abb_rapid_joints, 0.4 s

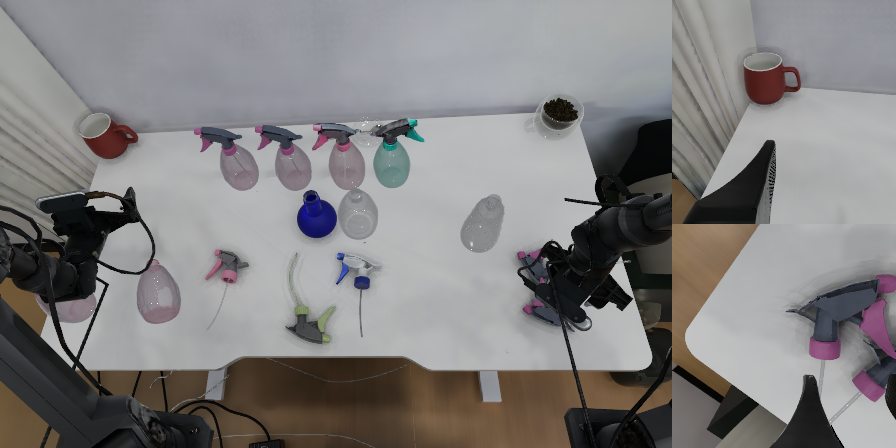R joints -1 116 -39 -30 21 -103, 251 -348 92, -2 -19 -98, 75 65 -14, 47. L joints 39 134 -52 30 -60 -6, 446 529 163, 93 17 -34, 17 -99 -1, 98. Camera 2 -1 850, 47 9 -88, 0 -100 -10
T_ROB_R: MoveAbsJ [-1.3,116.0,-38.8,-30.1,20.7,-102.6], vmax, fine, tool0;
T_ROB_R: g_MoveTo 46.6;
T_ROB_L: MoveAbsJ [39.3,133.9,-52.5,29.7,-60.1,-6.1], vmax, fine, tool0;
T_ROB_L: g_MoveTo 98.4;

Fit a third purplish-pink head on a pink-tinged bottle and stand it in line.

T_ROB_R: MoveAbsJ [-1.3,115.8,-38.1,-31.4,19.9,-101.1], vmax, fine, tool0;
T_ROB_R: g_MoveTo 47.0;
T_ROB_L: MoveAbsJ [51.3,131.9,-51.4,43.6,-61.1,-9.3], vmax, fine, tool0;
T_ROB_L: g_MoveTo 99.7;
